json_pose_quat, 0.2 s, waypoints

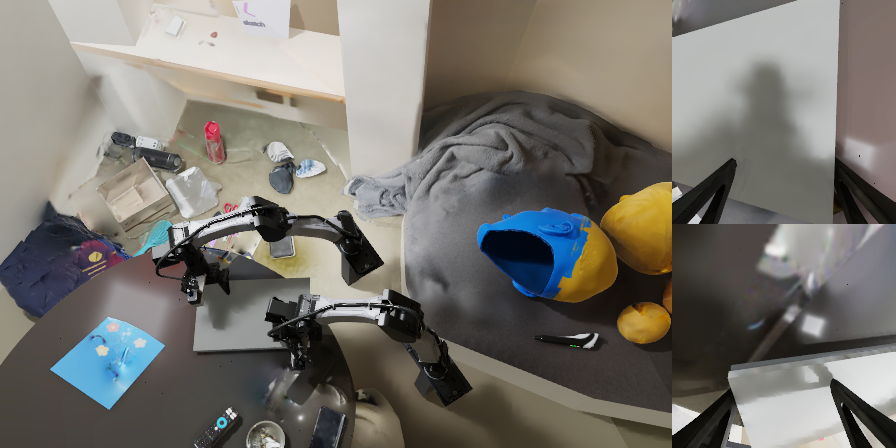R -309 51 24, -15 12 -98, -87 46 19, 92. L -453 289 27, -2 -53 -85, -85 45 -26, 92. Camera -489 -466 1821, 23 38 -90, 85 -53 0
{"right": {"position": [-0.309, 0.051, 0.024], "rotation": [0.035, 0.513, -0.853, -0.093], "gripper": 0.092}, "left": {"position": [-0.453, 0.289, 0.027], "rotation": [0.145, 0.468, -0.839, 0.234], "gripper": 0.092}}

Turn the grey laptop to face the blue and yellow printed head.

{"right": {"position": [-0.371, 0.045, 0.056], "rotation": [0.085, 0.416, -0.894, -0.140], "gripper": 0.091}, "left": {"position": [-0.417, 0.276, 0.039], "rotation": [0.057, 0.402, -0.886, 0.222]}}
